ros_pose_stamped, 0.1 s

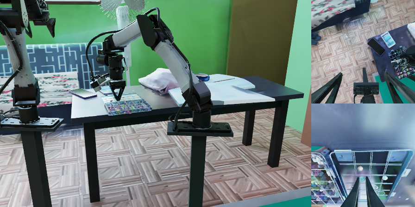R 280 40 16, -1 -2 -100, 92 39 -1, 12. L 273 355 296, 45 -2 -89, 1 -100 3, 92. Camera -906 -213 393, 95 7 -32, 7 -100 0
right_pose: {position: {x: 0.2796, y: 0.0404, z: 0.0162}, orientation: {x: 0.554, y: 0.832, z: -0.010, w: 0.002}}
right_gripper: {position: 0.0124}
left_pose: {position: {x: 0.2730, y: 0.3550, z: 0.2955}, orientation: {x: 0.973, y: 0.009, z: 0.230, w: 0.011}}
left_gripper: {position: 0.0918}

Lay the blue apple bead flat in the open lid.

right_pose: {position: {x: 0.2844, y: 0.0400, z: 0.0174}, orientation: {x: 0.553, y: 0.833, z: -0.005, w: 0.004}}
right_gripper: {position: 0.0088}
left_pose: {position: {x: 0.2731, y: 0.3551, z: 0.2956}, orientation: {x: 0.973, y: 0.009, z: 0.231, w: 0.011}}
